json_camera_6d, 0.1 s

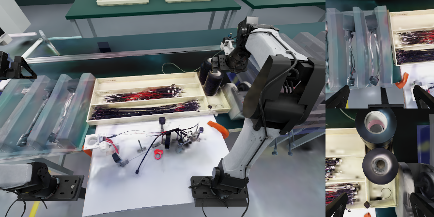R 278 -175 654, -3 16 99, 100 -5 4, 95. L -460 -103 446, 2 16 99, 100 -2 -2, 95. Camera 626, 0 -59 -81
{"right": {"position": [0.278, -0.175, 0.654], "rotation": [-0.055, -0.986, 0.159, 0.998, -0.050, 0.036], "gripper": 0.095}, "left": {"position": [-0.460, -0.103, 0.446], "rotation": [-0.018, -0.988, 0.156, 1.000, -0.021, -0.018], "gripper": 0.095}}

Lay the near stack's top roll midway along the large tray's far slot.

{"right": {"position": [0.274, -0.199, 0.671], "rotation": [-0.081, -0.991, 0.104, 0.995, -0.075, 0.061], "gripper": 0.095}, "left": {"position": [-0.460, -0.103, 0.446], "rotation": [-0.018, -0.988, 0.156, 1.000, -0.021, -0.018], "gripper": 0.095}}
